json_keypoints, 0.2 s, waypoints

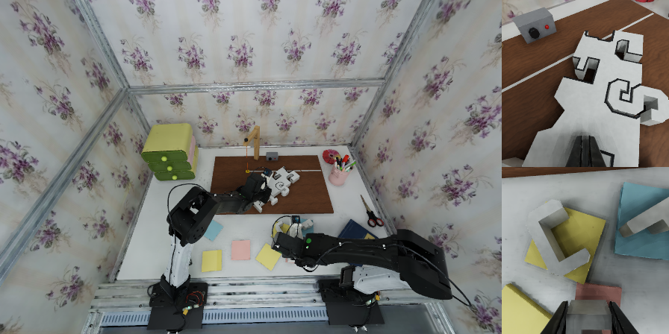R 157 -118 40, 47 2 -88, -4 -100 -5, 36. L 424 -39 54, 65 -49 -57, -60 -80 0, 6. Camera -124 35 866, 64 0 -77, -2 -100 -2
{"right": {"points": [100.4, -121.0, 146.3, 158.0, -90.5, 41.7, 155.8, -146.2, 39.1]}, "left": {"points": [345.0, 20.2, 122.5, 415.6, -49.4, 53.8, 431.5, -28.3, 53.7]}}

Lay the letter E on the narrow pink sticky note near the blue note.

{"right": {"points": [101.3, -122.7, 136.2, 162.0, -101.5, 31.9, 159.2, -150.5, 31.9]}, "left": {"points": [345.0, 20.2, 122.6, 415.7, -49.4, 53.8, 431.5, -28.4, 53.8]}}
